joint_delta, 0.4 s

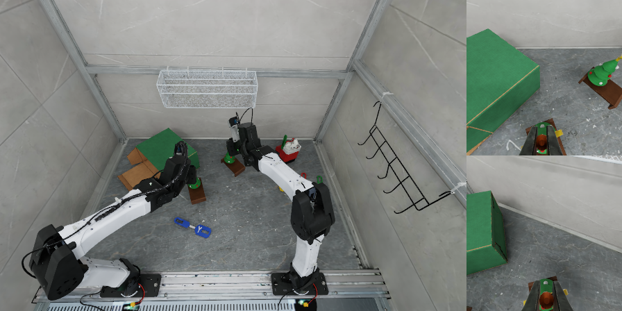R joints 26 107 92 -14 -1 1, 501 -55 238, 77 39 -50, 44 -90 -2, 11. L joints -38 79 62 -18 -28 -21, 366 116 232, 86 -9 -51, -7 -100 5, 11. Camera -124 -42 876, 65 -2 -76, -1 -100 2

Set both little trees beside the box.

R535570579490500503489 L499501502498464497489
